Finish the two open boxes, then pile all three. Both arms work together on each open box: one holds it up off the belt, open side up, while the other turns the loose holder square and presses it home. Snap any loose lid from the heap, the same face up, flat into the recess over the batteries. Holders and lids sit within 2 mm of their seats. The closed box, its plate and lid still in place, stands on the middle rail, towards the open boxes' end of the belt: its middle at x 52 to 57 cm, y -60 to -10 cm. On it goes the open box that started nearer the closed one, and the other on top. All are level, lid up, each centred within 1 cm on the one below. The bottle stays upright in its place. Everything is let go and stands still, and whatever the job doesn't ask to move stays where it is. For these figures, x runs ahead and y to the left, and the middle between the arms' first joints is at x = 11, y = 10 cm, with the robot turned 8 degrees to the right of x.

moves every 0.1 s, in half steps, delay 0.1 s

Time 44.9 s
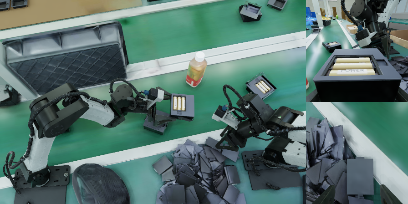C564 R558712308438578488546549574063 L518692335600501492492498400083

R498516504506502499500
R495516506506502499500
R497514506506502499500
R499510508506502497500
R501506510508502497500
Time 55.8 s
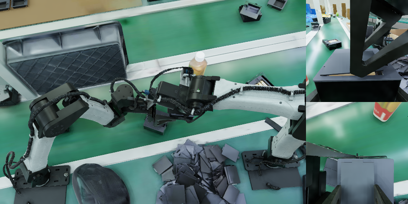C564 R521685335493590544599511493045 L518694336600503493493496400083

R499520492495500506490 L502488500505500494490
R499520490494500503490 L502486500505500494490
R499518490494498503490 L502486498505500494490
R501516488494498503490 L502484498505500494490
R501516488494498503504 L502484498505500494490
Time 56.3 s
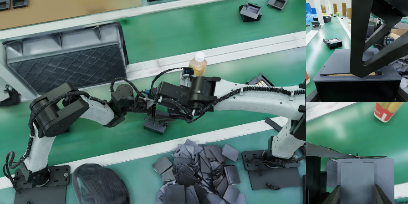C564 R521686336491589544599513493045 L518694336600503494494496400083

R499516488492498501490 L502484498505500494490
R499516488492498501493 L502484498505500494490
R499516488492498501493 L502486498505500494490
R501516488492498501493 L502486498505500494490
R501516488492498501516 L500486498505502494490
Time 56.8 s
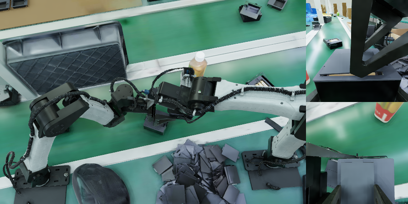C564 R521686336491589545599513493045 L518694337600503494494496400083

R499516488492498501516 L500486498505502494490
R503516486492498499511 L500486498503502494490
R510520485490498495500 L500486496505502494490
R512520483490498495500 L500486496503502494490
R512520483490498495500 L500486496503502494490
R514504483490498495500 L500486496503502494490
R516488484490498495500 L500486496505502494490
R516472486490498495500 L500486496505502494490
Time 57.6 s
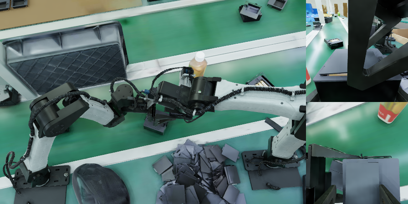C564 R519685336489588545598516493060 L518694337600503495495496400083

R516462486490498495500 L500492496
R516476486490498495500 L500502496
R518490486491498493500 L500514496495502508490
R518504486491498493500 L500526498491502511490
R518504486491498493500 L500526500491500513490
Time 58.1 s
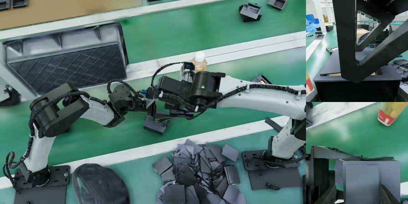C564 R519680336488589545598517493060 L518689336600496493493502400083

R515504488490498495500 L500526504491500513490
R513504487492498495500 L499526506491498511490
R511502489492498497500 L499524508491496511490
R507500491 L499522510491496511490
R503498494 L499520510493496509490
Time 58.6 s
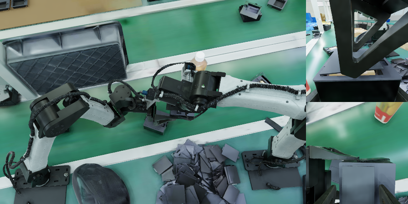C564 R521680335490590542599514493060 L518690335600497492492501400083

R502496496 L499514510495496508490
R500494498 L499506508
R500494500 L499500506
R500494500 L500494504
R500494500 L500492504
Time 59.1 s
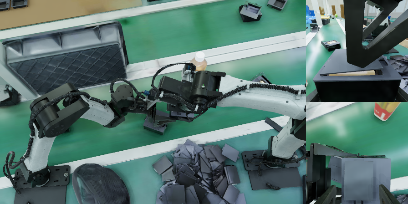C564 R521681334491591541599513493060 L518693335600502492492497400083

R500494500 L500492504
R500494500 L500494502
R500496500 L500496502
L502496500
hold
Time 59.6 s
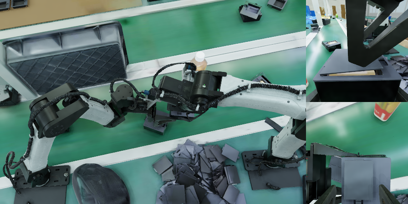C564 R521680334490591541599514493060 L518693335600502492492497400083

hold
hold
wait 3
R500502502502500498467
R500502502502500498467
R500502502502500498482
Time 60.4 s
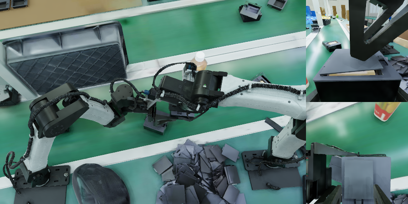C564 R521680334490591541599514493027 L518693336600501492492497400083

hold
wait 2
R500508504
R500516504
R500522502
R496524502
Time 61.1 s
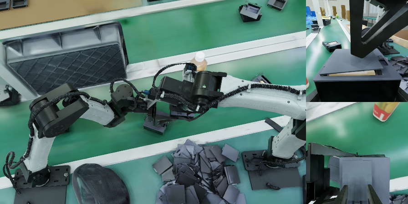C564 R522682334492591541599512493027 L518692336600501492492497400083

R492520503
R489520505
R491518505
R492518503
R490520503
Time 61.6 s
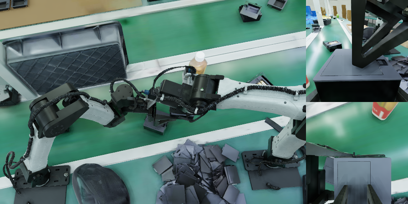C564 R522685335492591542599512493027 L518693336600502493493497400083

R490520501 L498496500
R490516501 L498494498
R490514499 L500492498
R492514497 L500492498
R490514497 L500492498
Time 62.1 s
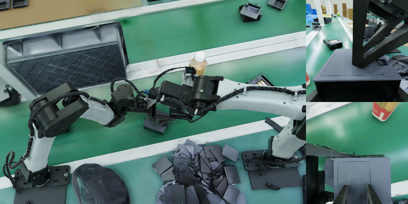C564 R522685335492590543599513493027 L518694336600503494494496400083

R490514497 L500492498
R492514497 L500492498
R492514497 L500492498
R492514497 L500492498
R492500495 L500492498
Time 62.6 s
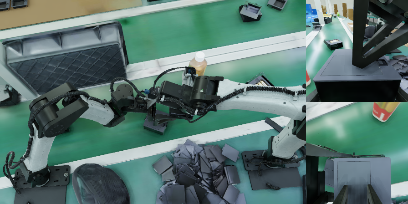C564 R522685335491590544599513493027 L518694337600503494494496400083

R492488495 L500492496
R492470495 L500492496
R494456495 L500492496
R505460494506500497540 L500502496
R515470492517500492540 L500514496495502506490
R523488492517500488540 L500526498491500509490
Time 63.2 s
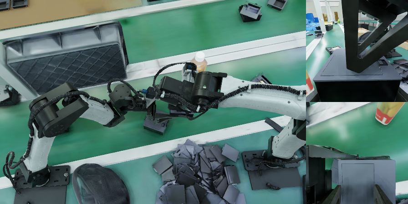C564 R520680335489588546599516494066 L518689336600496493493502400083

R527496495515502488528 L500526500491500511490
R528498501511504489519 L500528502491498511490
R526496503507504493505 L500526504491498511490
R520490500505504494500 L500522504493498509490
R516488500 L500520504493498507490
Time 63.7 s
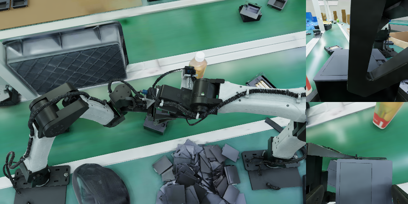C564 R521681335492586550599512496094 L518690336600498493493501400083

R514486500 L500518504493498507490
R514486500 L500514504495498506490
R512486499 L500512504496498504490
R508486499 L500506502
R504488498 L500504502
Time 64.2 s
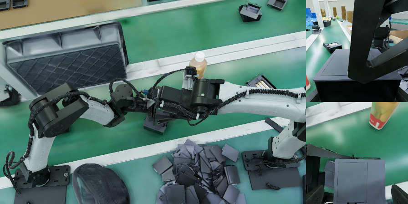C564 R523681335495586551599509495094 L518692336600500493493498400083

R498490500
R496492500
R494496501
R496498502
hold
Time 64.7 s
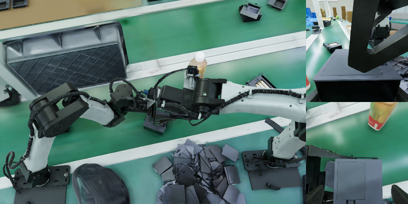C564 R524679335495585552599510494094 L518692336600500493493498400083

hold
R498506500500500502500
R500510498500502504500
R500514498
R502520496499502506500
R502522498
R498518498
R494514499
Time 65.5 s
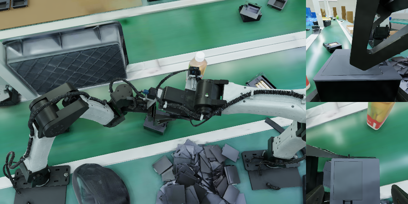C564 R525680334494585552599511493094 L518692336600500493493498400083

R494512499
R496514498
R498514498
R498518498
R496518500
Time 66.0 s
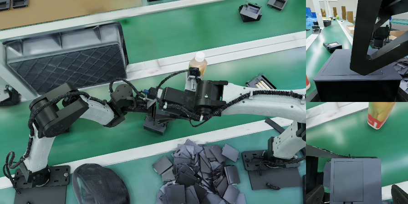C564 R525682334494585552599511493094 L518692336600500493493498400083

R494518499
R494518499
R494518499
R494520499
R494516499
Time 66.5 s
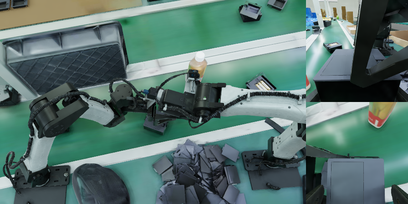C564 R524684335493585552599512493094 L518692336600500493493498400083

R496512498
R498510498
R498510498
R500510498
R500508498
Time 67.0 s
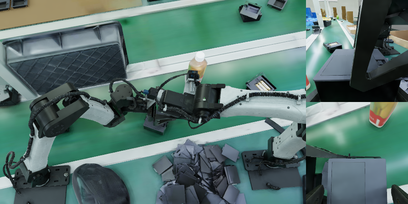C564 R524685335493585552599513493094 L518692336600500493493498400083

R500508498
R500506498
R498506498
R498506498
R498506498
R500506500
R500506500
R500506500
R500504500
R500504500
R500504500
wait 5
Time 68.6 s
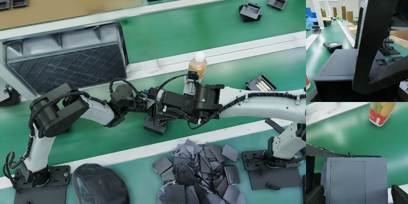C564 R524686334493585552599513493094 L518692336600500493493498400083

hold
R500500500500500500474
R500500500500500500474
R500500500500500500487
R500500500500500500489
R502500500500500498489
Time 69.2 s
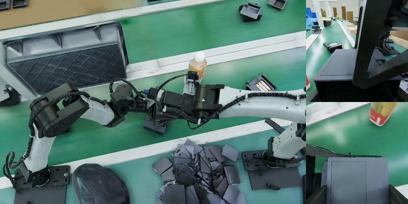C564 R523686334492585552599513493081 L518692336600500493493498400083

R502500500500500498489
L500500500500500500514
L500500500500500500512
L500500500500500500510
R500494502 L500508500
R500490502 L500512500497500506500
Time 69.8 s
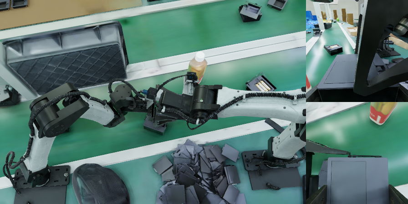C564 R523687334493586551599512493081 L518691336600498493493500400093

R500490502 L500512500497500506500
R502490502 L486512500497500506500
R502490502 L472510501497500506500
R502490502 L446510500497500506500
R502490502 L425504504
R504486504 L425482504
R506482505 L440458498507506491500
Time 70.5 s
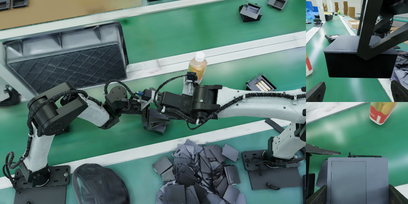C564 R523687334494586551599511493081 L509699338600506496497493400093

R523476513502498500490 L467448490511508487500
R536472520502496500490 L484454484509510489500
R561474531500492500490 L492462485509508491500
R581484535498490496490 L491466487507506493500
R569496528496488496490 L491466489507506495500
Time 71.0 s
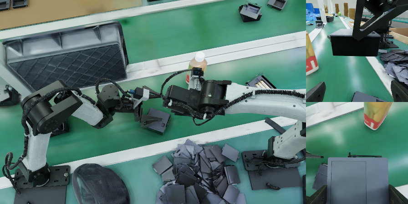C564 R530684338495586552599511493081 L506696338600503495495495400093

R560508525496484496490 L491468489507506495500
R558518524496482496490 L495470491507504495500
R559524528496482498490 L496484496
R557524534498480500490
R548526537500480502490 L498504500
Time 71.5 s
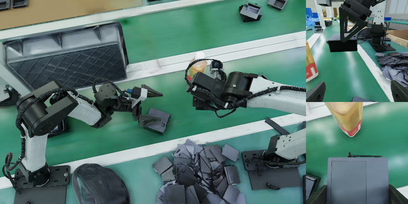C564 R550688344500587549600502496081 L505692336600500493493498400093

R542530537500478504490
R538536538502478504490
R534540542503478506490
R530540543503478506490
R523542547505478509490
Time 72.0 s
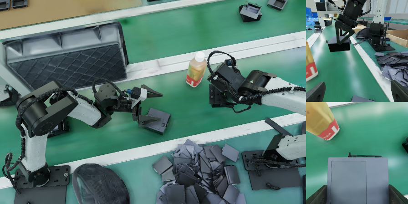C564 R564696350502589546600497500081 L505692336600500493493498400093

R517542548507478509490
R507536545509478511490
R498532542511480511490
R488526539513480513490
R484524535511484513490
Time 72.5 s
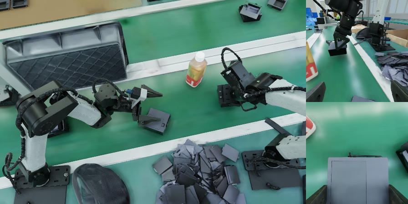C564 R574707356502589545600495506081 L505692336600500493493498400093

R479516530509486513490
R475516525509488513490
R474518521507490511490
R476522516505492511490
R478520516505492511490
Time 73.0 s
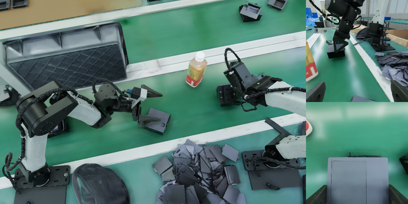C564 R574711358500588547599495510081 L505692336600500493493498400093

R478518516507494511490
R478520516507494511490
R478516514505494511490
R478512514505494511490
R478510514505494511490
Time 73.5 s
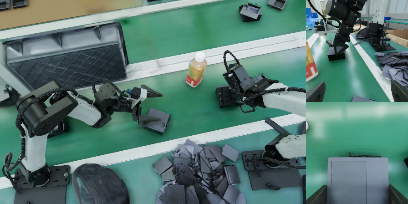C564 R574713358499588547599496510081 L505692336600500493493498400093

R481510512505494511490
R481510512503494510490
R481508510503494508490
R481508510503494508490
R481508508503494508490
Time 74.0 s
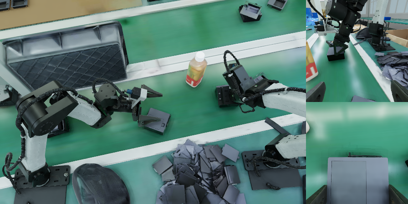C564 R574713359499588548599496510081 L505692336600500493493498400093

R483508508503494508490
R485508506501496506490
R487506505501496506490
R492506503
R492504501
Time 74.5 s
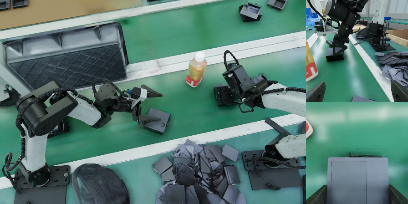C564 R572714360496587550599498511081 L505692336600500493493498400093

R500500500500500500490
hold
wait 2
R500500498500500500515
R500500500500500500515
R500500500500500500511
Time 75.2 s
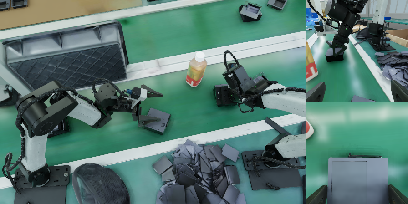C564 R572714360496587550599498512089 L505692336600500493493498400093

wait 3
R500494498
R500488498
R502472498
R504456498
R518434504496494500500
R529416509494490501500
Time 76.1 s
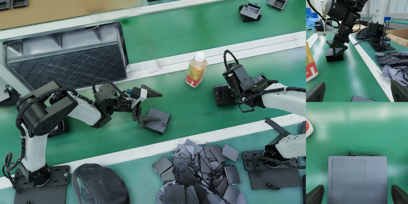C564 R572712360496587549599498512094 L505692336600500493493498400093

R553420510488484499500
R566434503482476496500
R563452495480472496500
R563462491478466496500
R563466491480462496500
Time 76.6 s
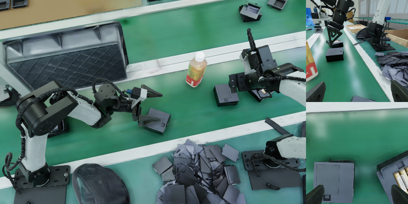C564 R585701365495590544599498516094 L505692336600500493493498400093

R569466495480462498500
R541478492484466498500
R539490490482466498460
R547494491482464498460
R568492499482466498469
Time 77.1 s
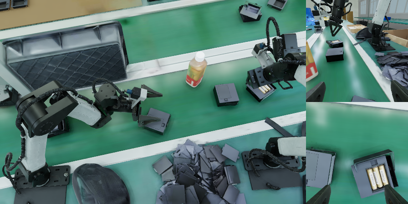C564 R600697367491594533595498532055 L505692336600500493493498400093

R548488499488472501489
R541496496488468501461
R545502497486466500466
R554506500486468500483
R536502498490476503500
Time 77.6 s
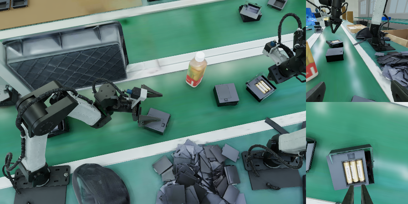C564 R613698369490596526590498543011 L505692336600500493493498400093

R521504494492476503500
R513508493494478503500
R514512498493482505500
R516510498493486505500
R508508501496490504500
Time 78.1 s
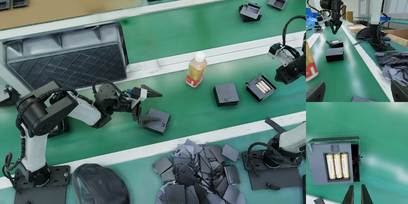C564 R621703369489597520585499553011 L505692336600500493493498400093

R500504502500492504500
R496506502500494504500
R496510502499496506500
R496510500497498506500
R494514495497498506500
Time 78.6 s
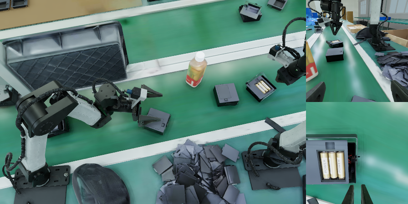C564 R622705370489597519583499556011 L505692336600500493493498400093

R493516493497498506500
R491514493497500506500
R491510493497500506500
R491506493497500506500
R491504493495500508500
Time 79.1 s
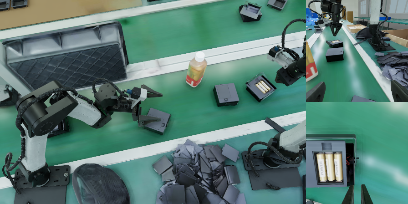C564 R622706370489597520583498556011 L505692336600500493493498400093

R491504491495500508500
R491504491495500508500
R493502491495500506500
R495500493
R495500493
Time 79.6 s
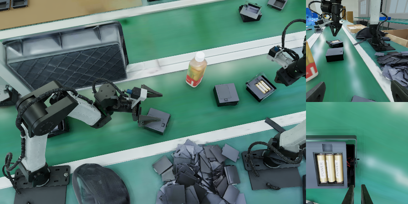C564 R622707370487597520583499556011 L505692336600500493493498400093

R497500494
R497500494
R498498496
hold
hold
